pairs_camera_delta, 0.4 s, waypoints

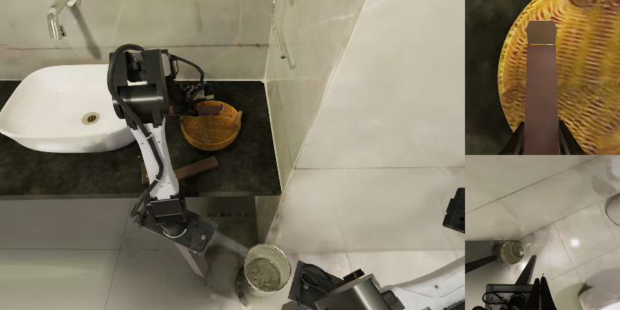R 403 106 456, 21 11 97, 91 34 -24, 0. L -135 -162 906, 41 32 85, 14 90 -40, 32. Camera 705, 0 -56 -83

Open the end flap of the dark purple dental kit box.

R: position x=+0 y=+0 z=+0 | L: position x=+57 y=-21 z=-6 rotation rx=-3.4 ry=+7.4 rz=-5.7 grip=-16
